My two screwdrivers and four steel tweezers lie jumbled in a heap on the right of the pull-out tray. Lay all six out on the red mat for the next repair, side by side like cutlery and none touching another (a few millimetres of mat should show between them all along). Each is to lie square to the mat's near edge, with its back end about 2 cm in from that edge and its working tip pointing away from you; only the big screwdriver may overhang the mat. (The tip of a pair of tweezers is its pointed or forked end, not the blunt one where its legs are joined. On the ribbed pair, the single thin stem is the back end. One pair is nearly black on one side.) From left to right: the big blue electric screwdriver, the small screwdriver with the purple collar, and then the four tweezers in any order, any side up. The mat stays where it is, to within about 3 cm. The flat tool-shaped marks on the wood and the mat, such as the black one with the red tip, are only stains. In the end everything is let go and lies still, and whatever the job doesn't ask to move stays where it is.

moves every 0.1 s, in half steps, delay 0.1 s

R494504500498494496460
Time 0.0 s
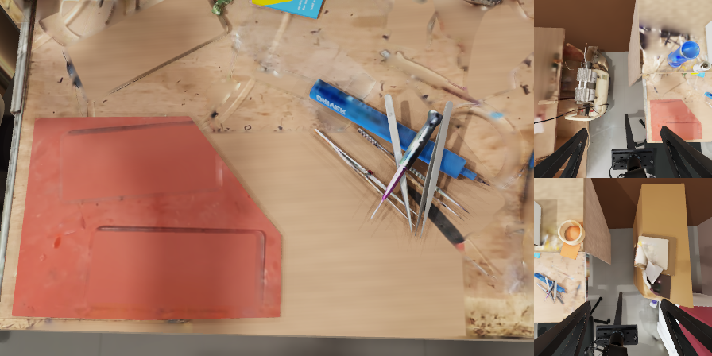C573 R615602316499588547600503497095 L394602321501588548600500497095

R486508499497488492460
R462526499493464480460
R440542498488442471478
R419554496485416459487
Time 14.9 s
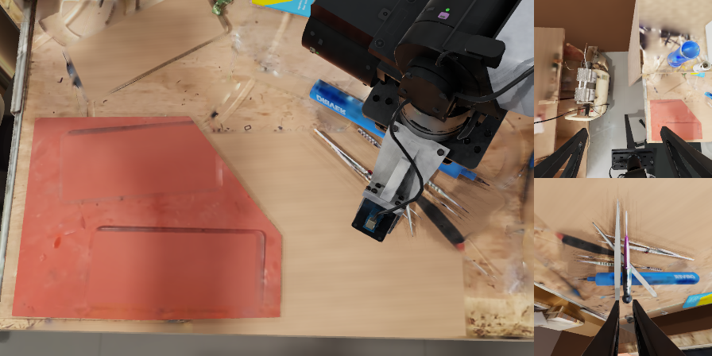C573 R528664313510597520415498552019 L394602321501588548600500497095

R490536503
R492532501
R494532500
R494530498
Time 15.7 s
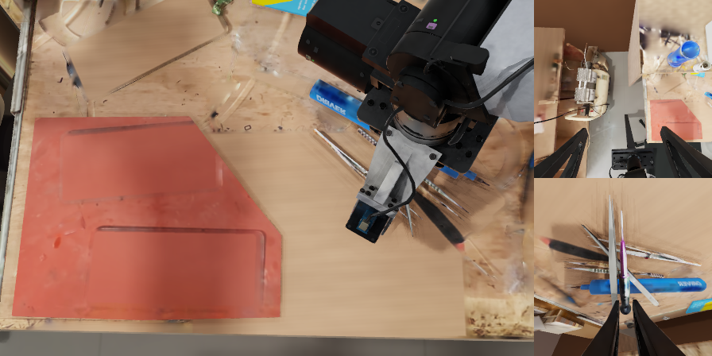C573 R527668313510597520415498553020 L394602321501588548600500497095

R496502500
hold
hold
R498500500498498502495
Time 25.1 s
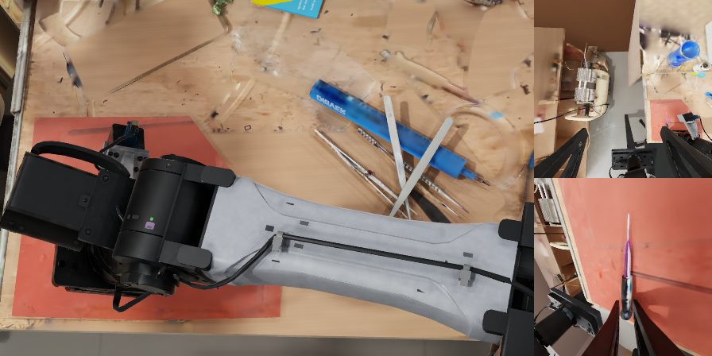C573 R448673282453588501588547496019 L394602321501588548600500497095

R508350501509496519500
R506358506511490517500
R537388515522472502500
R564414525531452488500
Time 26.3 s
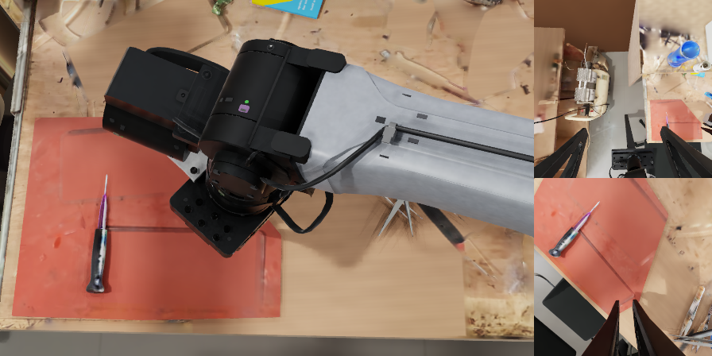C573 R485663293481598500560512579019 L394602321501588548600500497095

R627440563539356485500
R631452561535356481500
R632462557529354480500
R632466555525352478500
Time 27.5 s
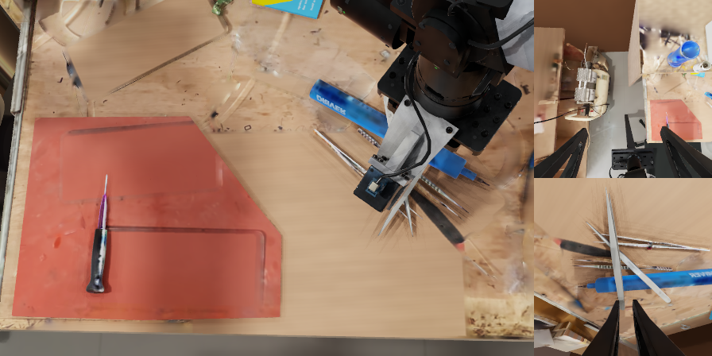C573 R531668314506600505421502561019 L394602321501588548600500497095

R512450497506490504500
R512450497506494504500
R512450497506496504500
R512450497506496506500
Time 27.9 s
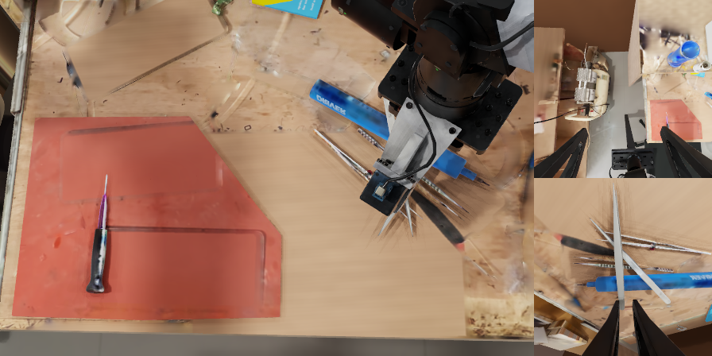C573 R531668314506600505419502558019 L394602321501588548600500497095

R512454495504496504500
R512466495
R512484495
R508500497
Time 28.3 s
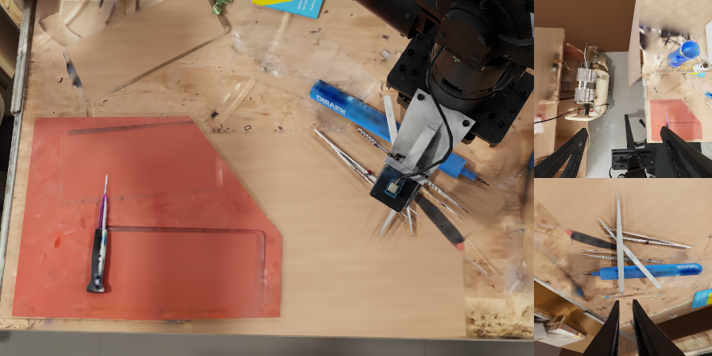C573 R532662314503600508418498557019 L394602321501588548600500497095

R504502500
hold
hold
hold
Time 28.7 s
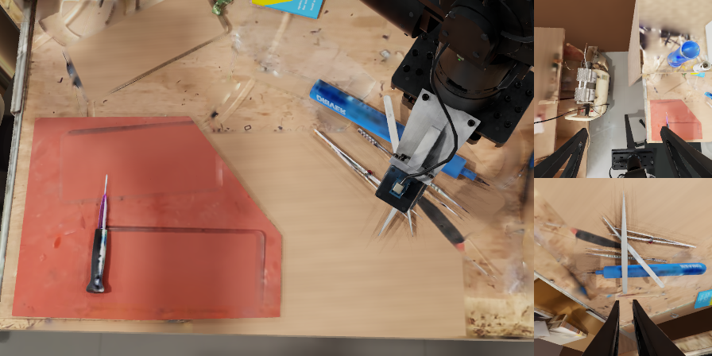C573 R532661314504600508418499557019 L394602321501588548600500497095

hold
R498510502
R500518504
R500532504
R498542506
R494546506
R492548507
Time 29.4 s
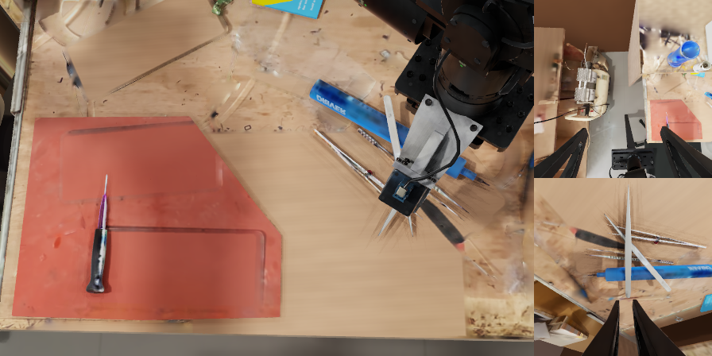C573 R534664314504600507418500557019 L394602321501588548600500497095

R492546507
R492544507
R492536507
R494532506
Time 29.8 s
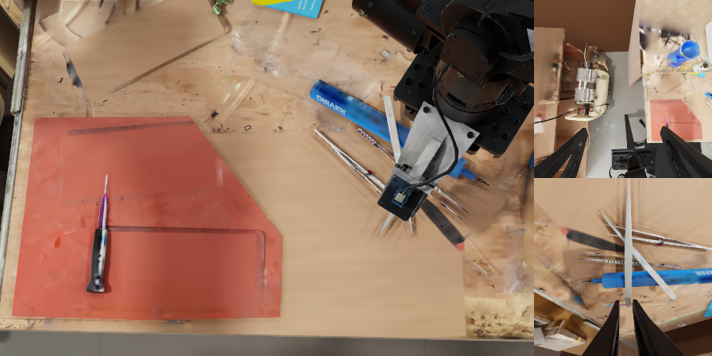C573 R533668314503600508418498557019 L394602321501588548600500497095

R496528504
R496526502
R498526500
R498526500
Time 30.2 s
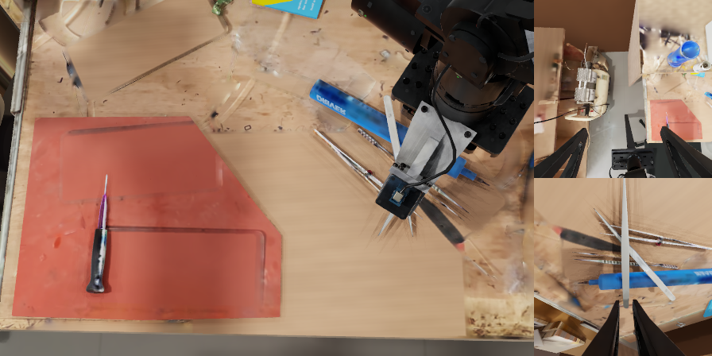C573 R533669315503600509418497557019 L394602321501588548600500497095

R500522500
R498512500
hold
hold
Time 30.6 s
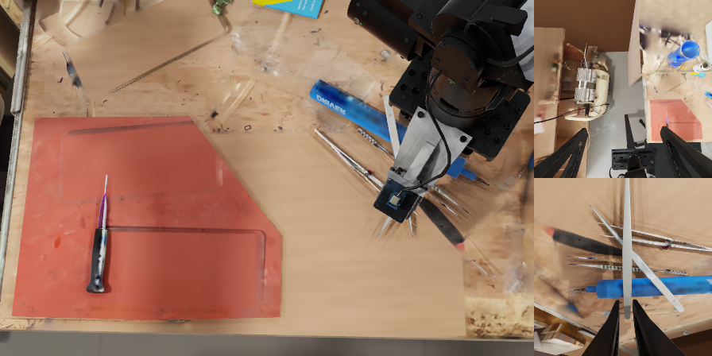C573 R533672315504600508418499557019 L394602321501588548600500497095

hold
hold
R500498500500498500495
R500498500500498500495
R500498498500500500492
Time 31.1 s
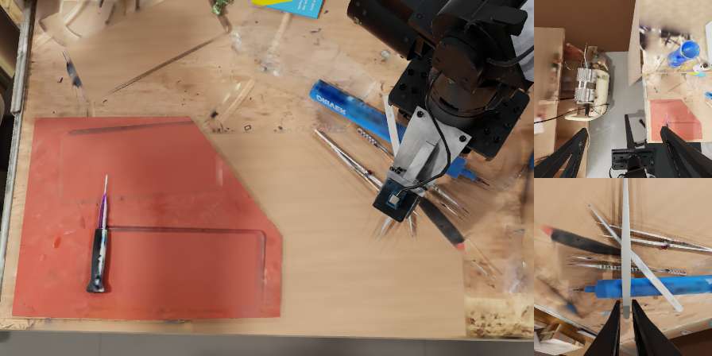C573 R533672315504600508418499557016 L394602321501588548600500497095

R500498498500500500493
R500498498500500500495
R500498500500500500495
R500498500500500500495
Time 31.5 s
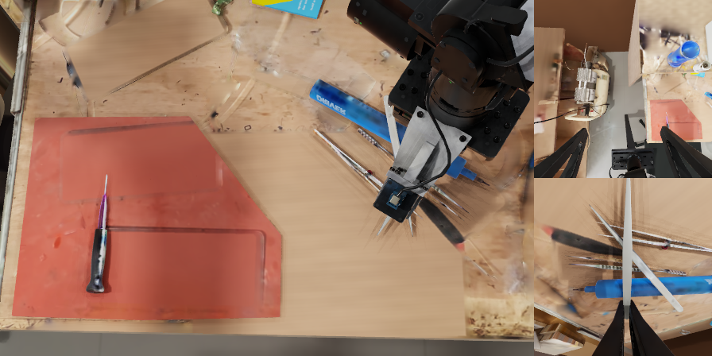C573 R533672315504600508417499556008 L394602321501588548600500497095

R500498500500500500495
R500498500500500500506
hold
R500492500
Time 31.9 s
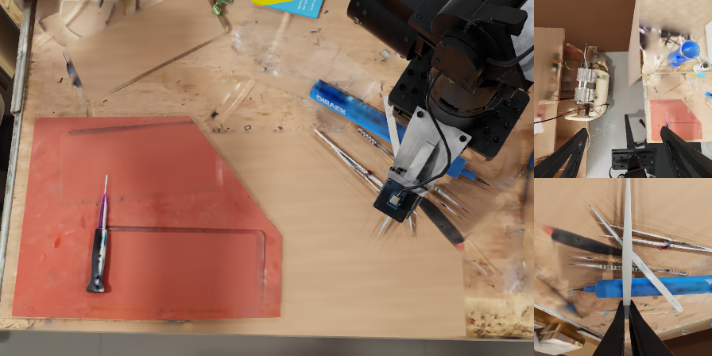C573 R533672315504600508417499556008 L394602321501588548600500497095

R500484500
R500462500
R498440500
R494432502
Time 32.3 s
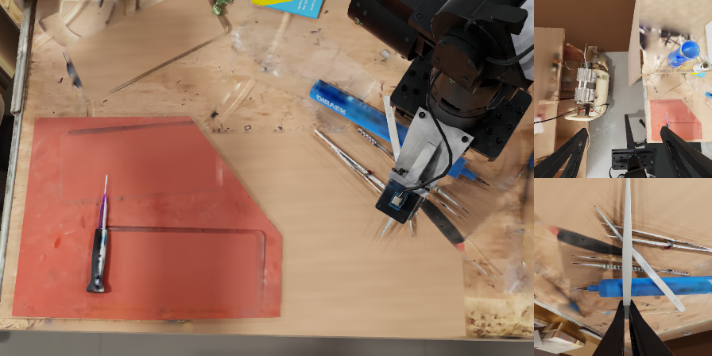C573 R533671314505600507417500556008 L394602321501588548600500497095

R496432502
R502448498
R502458498
R500466500
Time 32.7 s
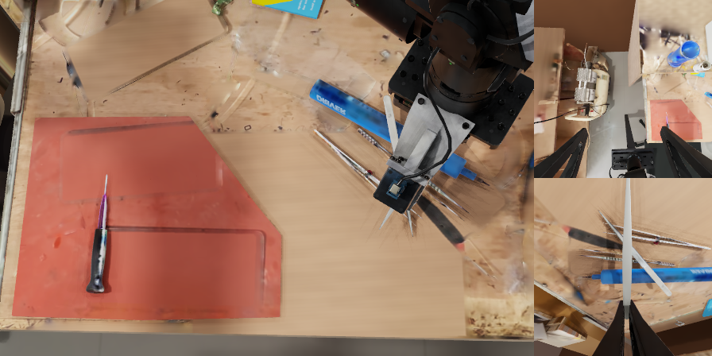C573 R533666315506600506417501556008 L394602321501588548600500497095

R496468502504500506500
R494468504506500506500
R494468504507500508500
R494472506504500506500
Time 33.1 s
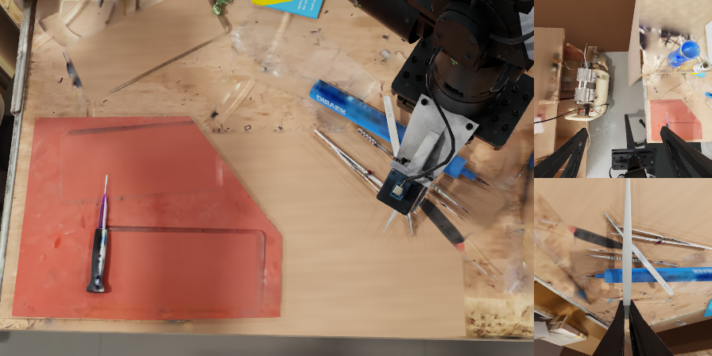C573 R533665314506600506417502556008 L394602321501588548600500497095

R494480506
R496494502
hold
R504506496
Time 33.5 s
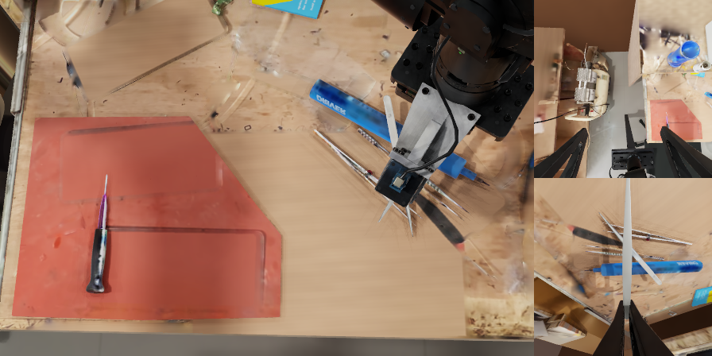C573 R532661315503600508417498556008 L394602321501588548600500497095

R502506498
R502506498
R502506498
R502506498
R502506498
R502506498
R502506498
R502506498
R494506494500508502500
R483506489500516504500
R452504479499546512500
R422502470499572520500
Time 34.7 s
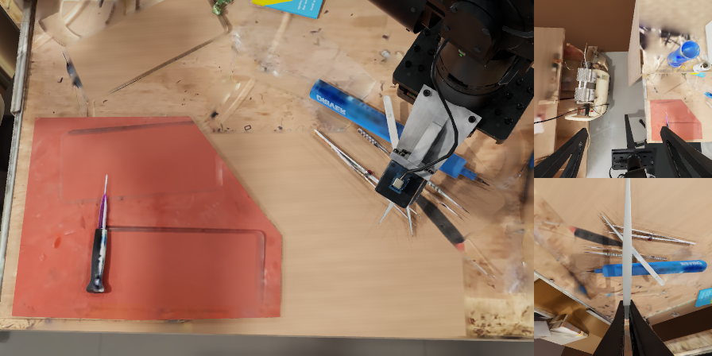C573 R533661314504600508420499560008 L394602321501588548600500497095

R389500456498600526500
R366502451496618532500
R358504452490632535500
R360506452486640535500
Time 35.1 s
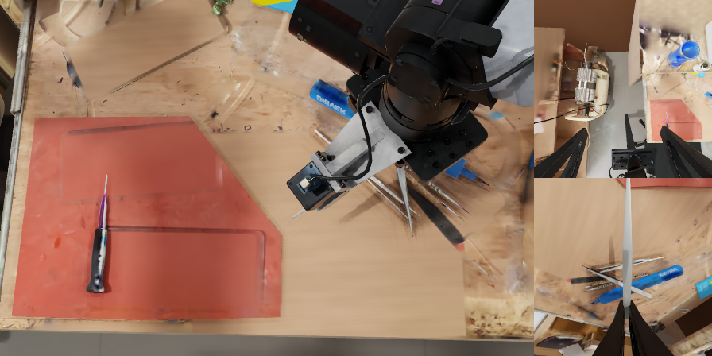C573 R519661307498600508450492586008 L394602321501588548600500497095

R358504454482644535500
R360504452478646536500
R358502450475646536500
R358502448470646534500
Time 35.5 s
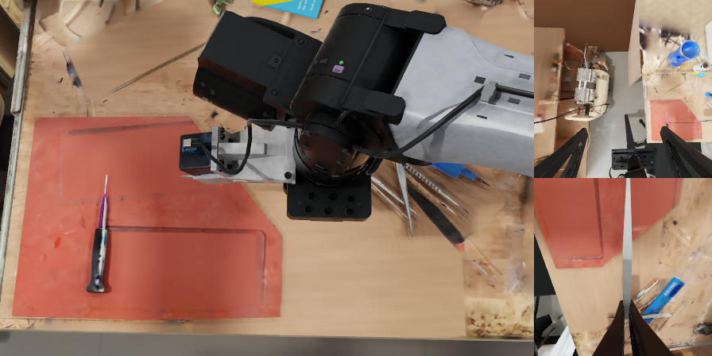C573 R499661298489599506512495599008 L394602321501588548600500497095

R360502450466642532500
R366504449464638531500
R382506450462630527500
R390508454462622525500
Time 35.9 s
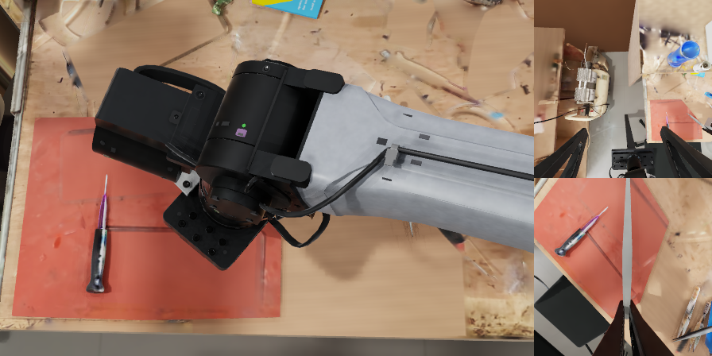C573 R478661290477597505568512572008 L394602321501588548600500497095

R401510457462612523500
R405514461462604523500
R423528465465588521500
R438544470469574516500
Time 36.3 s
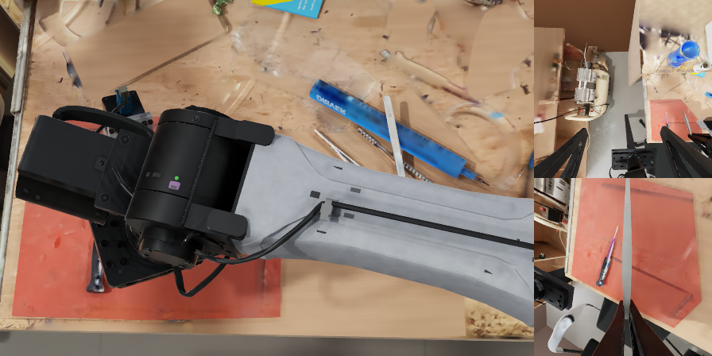C573 R463662284467594503591531527008 L394602321501588548600500497095

R459554481479552510500
R461558493486536507500
R468556498492522505500
R472550500496514504500
